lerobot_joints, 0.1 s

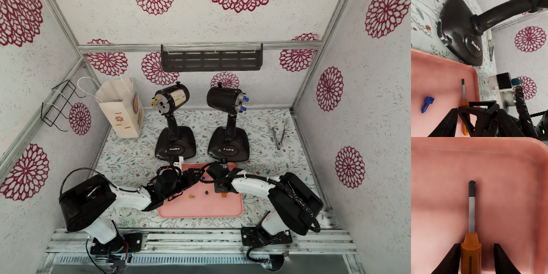R joints 42 82 37 -29 15 40, 223 -157 19, 38 0 -92, 1 -100 1, 38. L joints -55 95 29 47 -2 -69, 246 -45 109, 56 -77 -30, -13 -44 89, 46. Camera -159 -76 894, 61 0 -79, -5 -100 -3
{"right_j1.pos": 42.3, "right_j2.pos": 82.4, "right_j3.pos": 36.6, "right_j4.pos": -29.4, "right_j5.pos": 14.7, "right_j6.pos": 40.5, "right_grip.pos": 40, "left_j1.pos": -55.2, "left_j2.pos": 94.9, "left_j3.pos": 29.4, "left_j4.pos": 47.1, "left_j5.pos": -1.6, "left_j6.pos": -69.4, "left_grip.pos": 48}

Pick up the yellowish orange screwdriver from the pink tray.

{"right_j1.pos": 42.3, "right_j2.pos": 82.4, "right_j3.pos": 37.2, "right_j4.pos": -29.3, "right_j5.pos": 14.7, "right_j6.pos": 40.6, "right_grip.pos": 41, "left_j1.pos": -55.2, "left_j2.pos": 94.9, "left_j3.pos": 29.4, "left_j4.pos": 47.1, "left_j5.pos": -1.6, "left_j6.pos": -69.4, "left_grip.pos": 49}
